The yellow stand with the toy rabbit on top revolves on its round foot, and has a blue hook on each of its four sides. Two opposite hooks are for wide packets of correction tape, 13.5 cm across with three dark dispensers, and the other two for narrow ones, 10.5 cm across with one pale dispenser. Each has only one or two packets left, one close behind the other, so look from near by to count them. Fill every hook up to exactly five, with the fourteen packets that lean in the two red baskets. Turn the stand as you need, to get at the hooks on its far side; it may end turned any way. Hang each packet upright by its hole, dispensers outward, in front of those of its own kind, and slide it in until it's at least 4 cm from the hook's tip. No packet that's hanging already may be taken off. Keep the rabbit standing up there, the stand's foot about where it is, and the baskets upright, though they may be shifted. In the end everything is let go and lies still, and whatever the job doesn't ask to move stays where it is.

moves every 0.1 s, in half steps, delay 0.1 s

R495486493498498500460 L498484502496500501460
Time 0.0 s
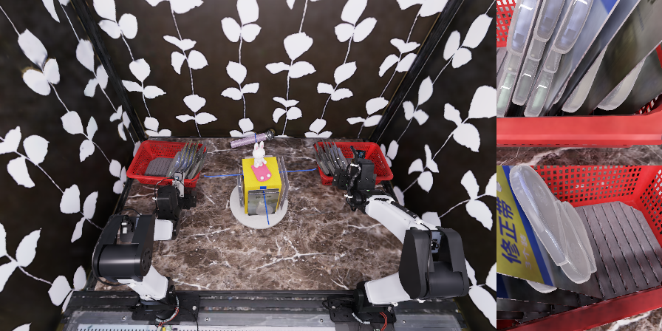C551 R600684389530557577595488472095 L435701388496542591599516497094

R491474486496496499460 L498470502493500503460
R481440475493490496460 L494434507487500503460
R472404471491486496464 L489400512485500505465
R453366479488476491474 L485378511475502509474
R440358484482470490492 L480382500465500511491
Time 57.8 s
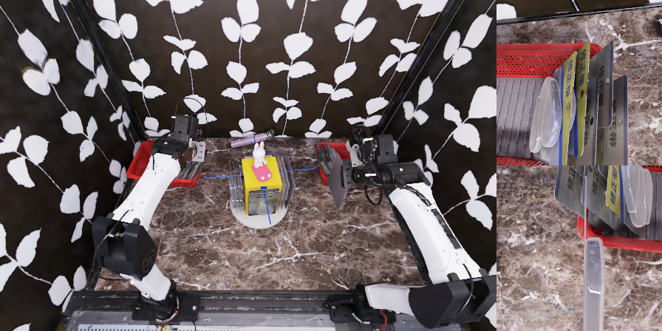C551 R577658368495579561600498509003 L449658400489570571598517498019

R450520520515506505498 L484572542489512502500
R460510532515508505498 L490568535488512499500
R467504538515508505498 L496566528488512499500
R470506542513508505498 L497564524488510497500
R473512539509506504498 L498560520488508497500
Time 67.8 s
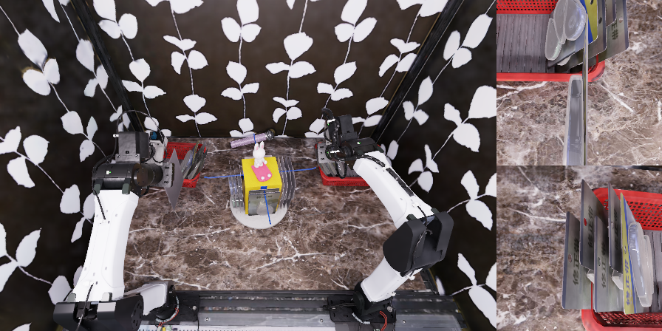C551 R573661398510574566599487500019 L441646361506577564600500491003

R533520536502498492500 L537536500504472499498
R538524541502500492500 L550552507504472499498
R541532544500500492500 L547552517509470498498
R538534541500500492500 L536544524515468497498
R533528536501498494500 L526536528517468498498
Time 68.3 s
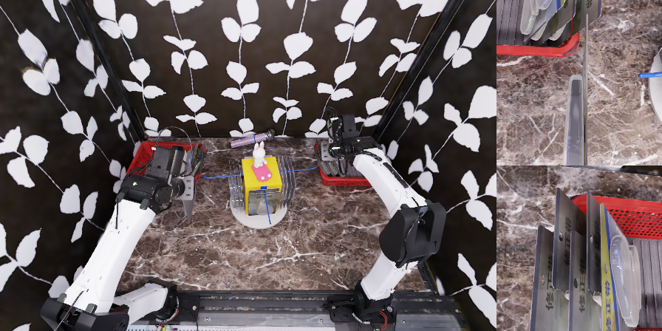C551 R579665405512574566599484499019 L452658358500580561600502498003

R526522532503498495500 L524524538517472496498
R522518528 L521514544517476496498
R519518523 L520512548515480497498
R518518518499498496500 L517516541511484498498
R517518514 L513512532509486498498
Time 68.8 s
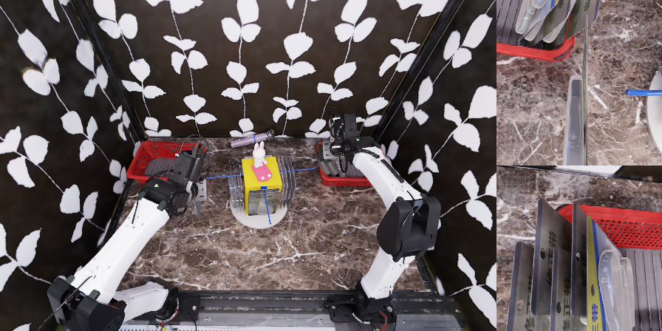C551 R581668409513573567599483499019 L457663362495577564600501508003

R515516514 L510508529509488498498
R516516512 L508508528508490500498
R518514512499500496500 L508510528508492502498
R518516512 L508510528506492501498
R517516514 L508510528506494501498
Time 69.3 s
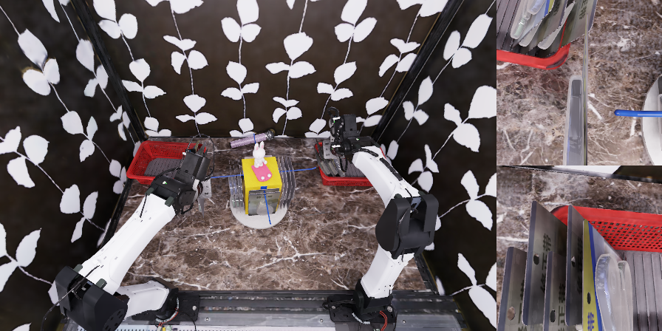C551 R582669411514573567599483499019 L459664365493576565599500511003

R518514512 L507508524506494501498
R517512508 L506504520506494499498
R515510505 L502500517506494499498
R513510505 L503500515506494499498
R513510505 L503502515506494501498
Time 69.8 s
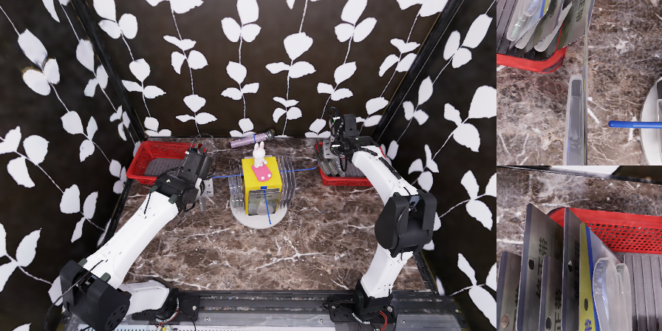C551 R583670411514573567598482498019 L460665367493576564599499511003

R514510503 L503502515506494501498
R510510502 L502502511504496501498
R504510501 L499500506
R500510500
R500508498
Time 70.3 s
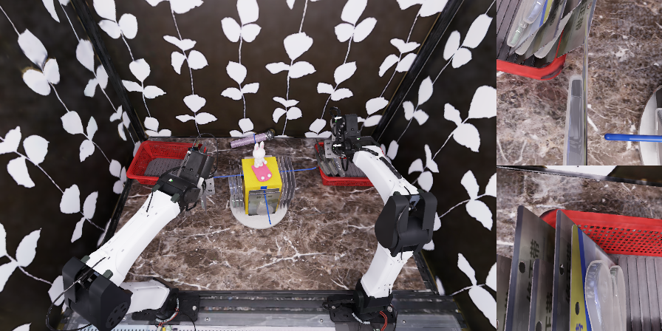C551 R584670412515572567598481499019 L460665368492574566599499513003

R500506498
R500506498
R501506496
R501506496
R501506496
R500504498
hold
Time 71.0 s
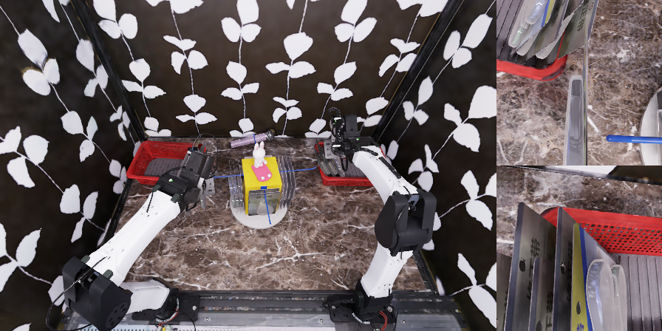C551 R584671412515573567598481499019 L460665368491574566599499513003

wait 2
R500508498 L504504499
R503514497 L509506498498504502498
R503522497 L513508497
R502520498 L515510497498504502498
R500508502 L511508498
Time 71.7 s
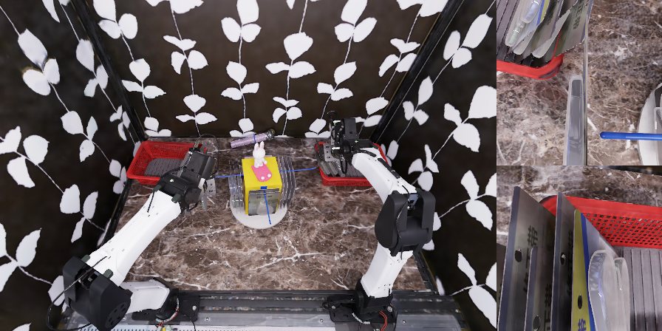C551 R585676411515575565598481499019 L462666368493575566599500511003

R499502504506500499500 L508508500498502502498
R499498504508500500500 L506506501
R500502502506500499500 L508506500498502502498
R500496502 L508506500
R499492504506500499500 L508506500500502502498
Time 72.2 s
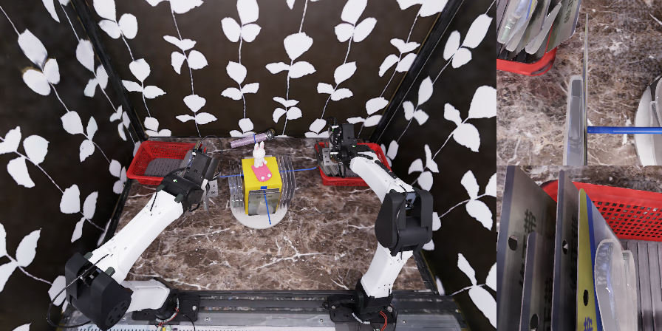C551 R585680411515575565598481499019 L463667368493576565600501510003

R499494504506500499500 L510506500500504502498
R500496502 L508504500
R500492500 L506502501
R500486502 L503502503
R500484502
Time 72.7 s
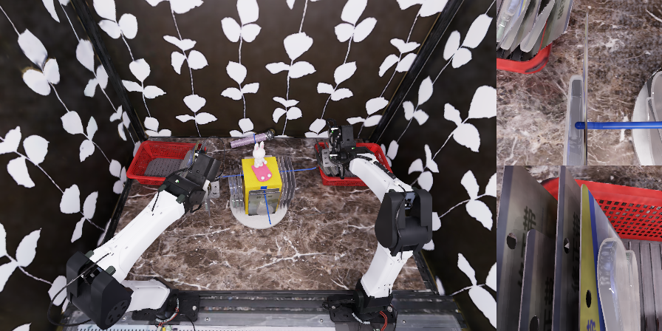C551 R585681411515574565598481499019 L464667367494576565600501508003

R500486502
R500486502
R500486500
R500486500
R500488500
